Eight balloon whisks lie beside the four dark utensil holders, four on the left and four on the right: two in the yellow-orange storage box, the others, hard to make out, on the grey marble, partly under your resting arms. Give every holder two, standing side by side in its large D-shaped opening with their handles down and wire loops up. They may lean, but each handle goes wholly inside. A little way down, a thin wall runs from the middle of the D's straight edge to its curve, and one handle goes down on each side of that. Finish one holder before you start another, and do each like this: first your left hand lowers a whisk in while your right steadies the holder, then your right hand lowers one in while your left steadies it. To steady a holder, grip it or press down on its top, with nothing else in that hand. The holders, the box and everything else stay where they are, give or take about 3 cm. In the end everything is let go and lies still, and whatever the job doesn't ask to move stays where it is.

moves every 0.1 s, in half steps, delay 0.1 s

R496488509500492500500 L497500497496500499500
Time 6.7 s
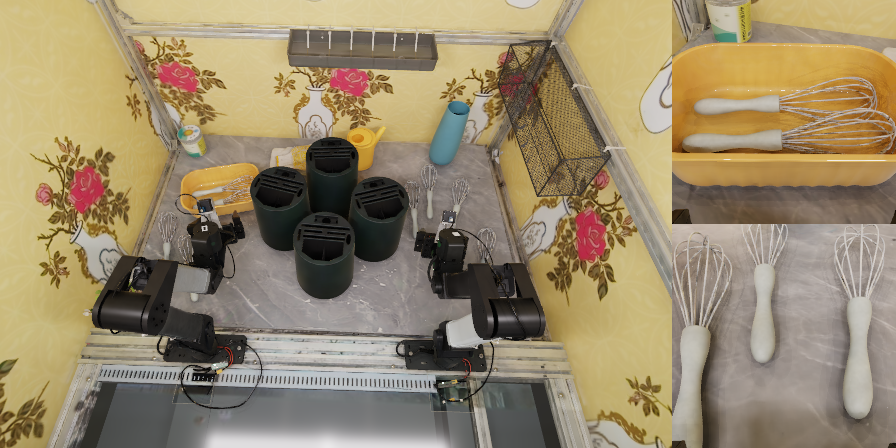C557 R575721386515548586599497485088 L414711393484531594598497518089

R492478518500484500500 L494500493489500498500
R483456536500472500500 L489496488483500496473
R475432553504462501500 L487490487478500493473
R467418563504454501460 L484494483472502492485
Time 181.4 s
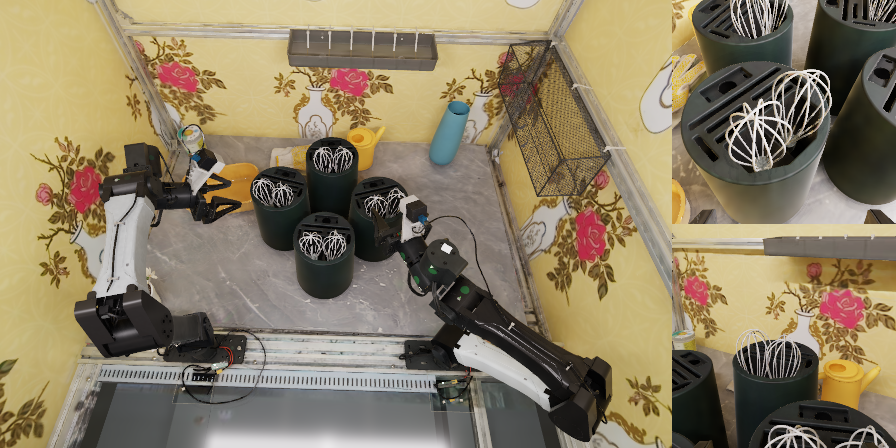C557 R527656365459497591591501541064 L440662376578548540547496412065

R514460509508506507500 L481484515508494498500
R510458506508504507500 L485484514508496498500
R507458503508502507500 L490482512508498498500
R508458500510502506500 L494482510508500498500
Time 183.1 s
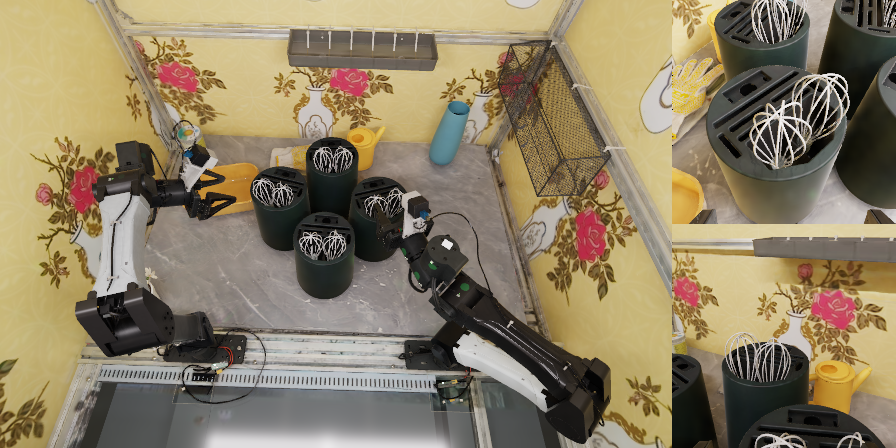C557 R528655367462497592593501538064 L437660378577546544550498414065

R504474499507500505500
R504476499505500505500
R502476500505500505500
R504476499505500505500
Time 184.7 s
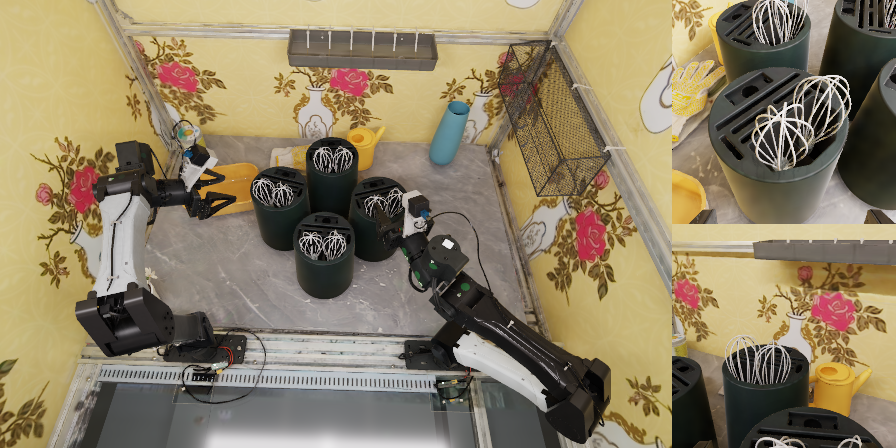C557 R528654367462497592593501538065 L437660378577546544550499414065

R503474497507500505500
R503474497507500505500
R502476500505500505500
R502476500505500505500
done
